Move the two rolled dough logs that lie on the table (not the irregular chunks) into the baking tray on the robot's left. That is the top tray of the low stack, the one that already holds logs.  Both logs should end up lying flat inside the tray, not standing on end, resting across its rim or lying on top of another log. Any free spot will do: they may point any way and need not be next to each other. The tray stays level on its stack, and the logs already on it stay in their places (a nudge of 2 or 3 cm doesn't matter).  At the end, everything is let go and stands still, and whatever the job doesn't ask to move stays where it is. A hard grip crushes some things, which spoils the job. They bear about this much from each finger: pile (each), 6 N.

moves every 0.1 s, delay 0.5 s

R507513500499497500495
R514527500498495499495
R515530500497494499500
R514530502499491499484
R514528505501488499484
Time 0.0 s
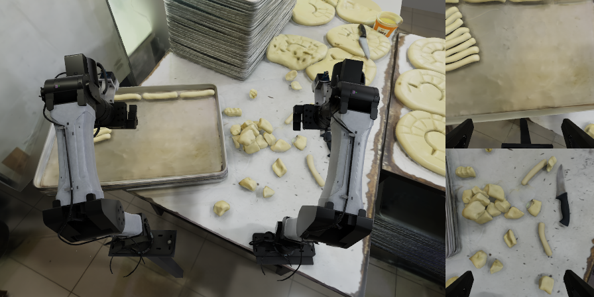C558 R567644362503589546600499496095 L427647362500591542600499502095

R516533504501487500492
R511523505502489500500
R511524506502488500485
R512527507501487500484
R515537505499487500491
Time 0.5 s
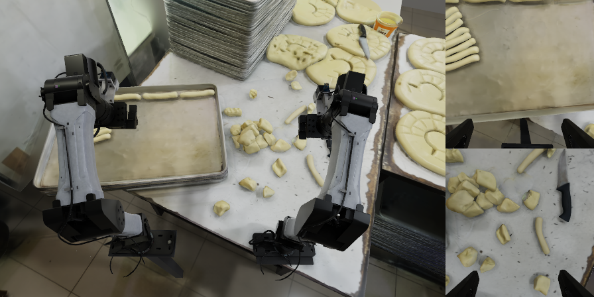C558 R572656361502592540600498499079 L427647362500591542600499502095

R512530505499489500500
R511529505500489501486
R512528506501488501486
R514533504500489501493
R511531504499489501500
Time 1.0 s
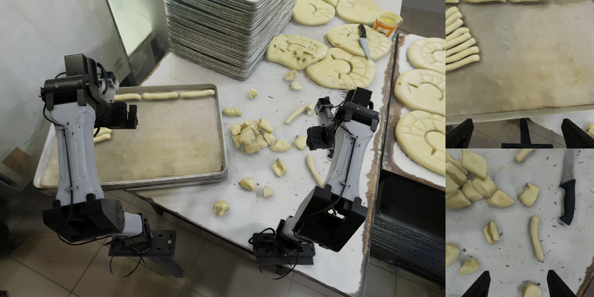C558 R580670360498593537600498509060 L427647362500591542600499502095

R508525504500490501500
R506519504501491501500
R505516503501492502500
R503515502501493503500
R501513501501494503500
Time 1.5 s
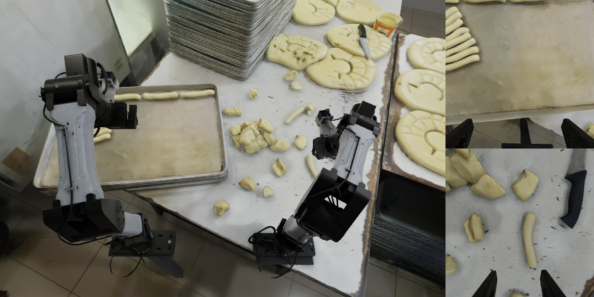C558 R586682360496594534598498518046 L427647362500591542600499502095

R499512500500495503500
R498511500500495503500
R498511500499496503500
R498512499499496504500
R497509498499497504500
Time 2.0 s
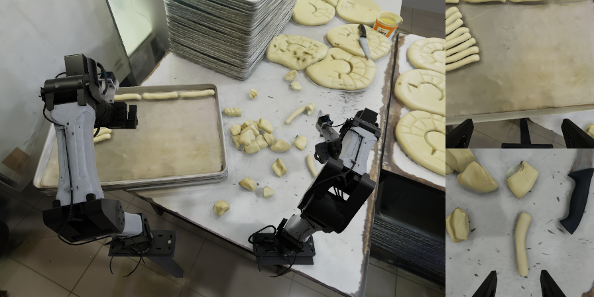C558 R590688361495594533597497525046 L427647362500591542600499502095

R496507498499497504500
R495504498500498504500
R494504498500498504500
R494504498500498504500
R493504498499498504500
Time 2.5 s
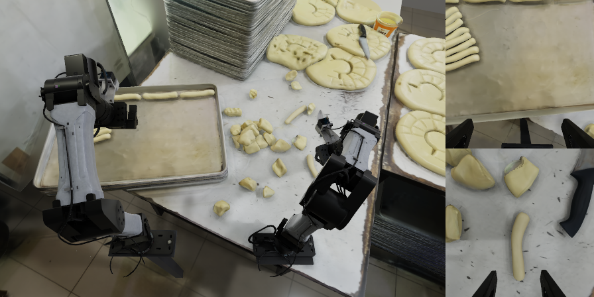C558 R592692361494594533596496528046 L427647362500591542600499502095

R494503498499499504500
R496503498499499503500
R497502498
R498501498
R498501498
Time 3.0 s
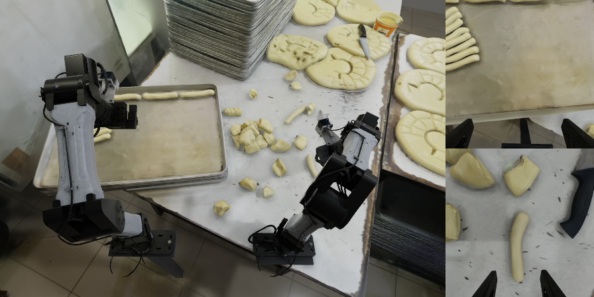C558 R592692361493594533596497529046 L427647362500591542600499502095

hold
hold
hold
hold
hold
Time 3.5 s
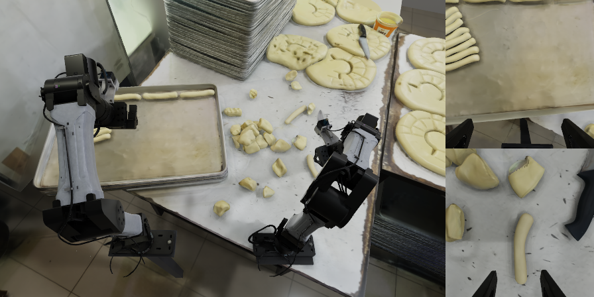C558 R591693361490594533595500530046 L427647362500591542600499502095

R501515500
R501529500
R502541501501499499500
R506543505502498498500
R509531509504498497500
R511523512506499496500
R510519512506499496500
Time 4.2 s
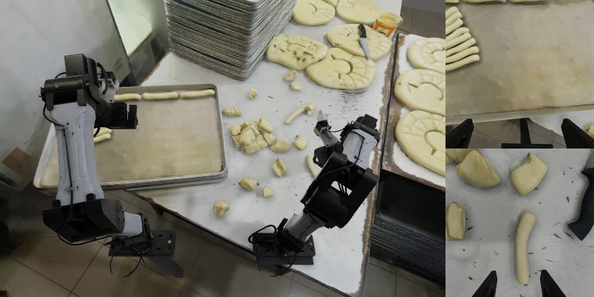C558 R590697360489594531595502530046 L427647362500591542600499502095

R509517511505500496495
R507515509504500497495
R506508508504500498495
R505503506503500498495
R504499505502500498495
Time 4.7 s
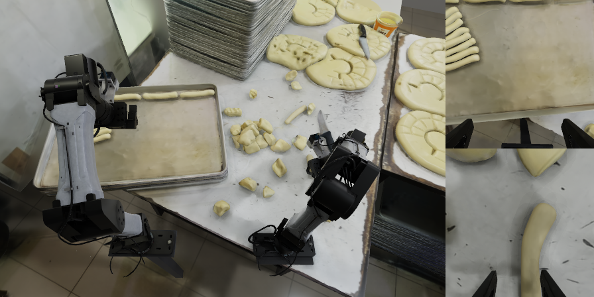C558 R589711358487595529595504531046 L427647362500591542600499502095

R503499504502500499495
R503499503502500499495
R503499503501500499495
R502500502501500499495
R501500502501500500495
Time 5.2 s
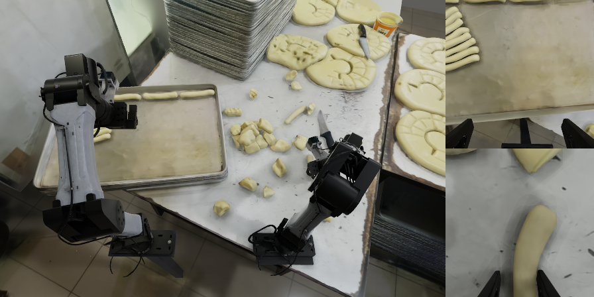C558 R591716360489594531595501532037 L427647362500591542600499502095

R501500501500500500495
R500500500500500500495
R500500500500500500495
R499500500500499500495
R499500500500499500495
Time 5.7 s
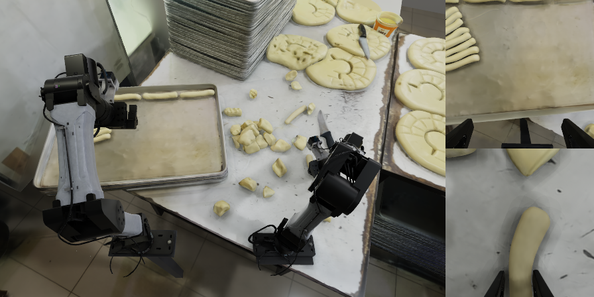C558 R591716361490594532595500532028 L427647362500591542600499502095

R499500500500500500495
R499500500500500501495
R499488499500500501509
R499476499
R498453501
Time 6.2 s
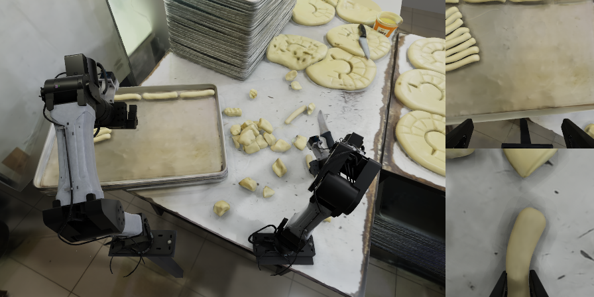C558 R592716361490594533595499532023 L427647362500591542600499502095

R498432503
R492424506503500498500
R483429502
R481457496
R486478492497502502500
